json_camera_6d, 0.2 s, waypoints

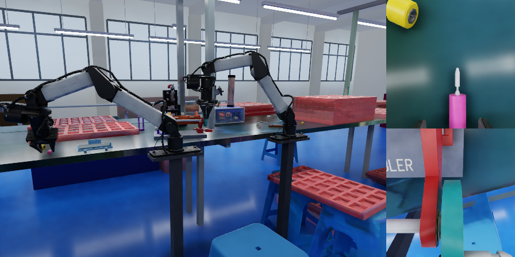R 66 -59 1233, -1 99 17, 99 -2 15, 10. L -601 86 998, -16 76 63, 95 -5 31, 40. Camera 288, 0 -98 -18
{"right": {"position": [0.066, -0.059, 1.233], "rotation": [-0.151, -0.171, 0.974, 0.989, -0.016, 0.150], "gripper": 0.010}, "left": {"position": [-0.601, 0.086, 0.998], "rotation": [-0.270, -0.648, 0.712, 0.949, -0.054, 0.311], "gripper": 0.040}}

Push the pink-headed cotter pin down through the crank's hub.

{"right": {"position": [0.066, -0.059, 1.233], "rotation": [-0.151, -0.171, 0.974, 0.988, -0.015, 0.151], "gripper": 0.000}, "left": {"position": [-0.599, 0.092, 1.003], "rotation": [-0.273, -0.649, 0.710, 0.951, -0.070, 0.302], "gripper": 0.041}}
